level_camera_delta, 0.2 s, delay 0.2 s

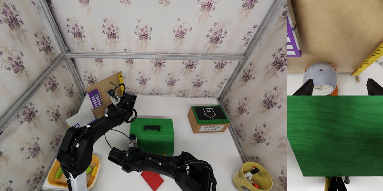R -47 794 302, 10 83 54, 99 -12 0, 0. L -178 649 571, -49 41 77, 78 -20 60, 76. Camera 851, 0 72 70, 100 1 0

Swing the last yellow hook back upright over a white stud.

R472510497501499511500 L420450462516488545499
